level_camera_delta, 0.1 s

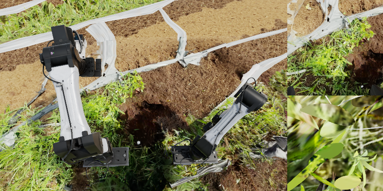R 408 1061 319, 6 100 3, 60 -1 -80, 23. L -221 563 432, 0 87 49, 100 -1 2, 95. Camera 1237, 1 87 49, 100 -1 0

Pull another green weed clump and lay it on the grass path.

R497504498499500502477 L500500500
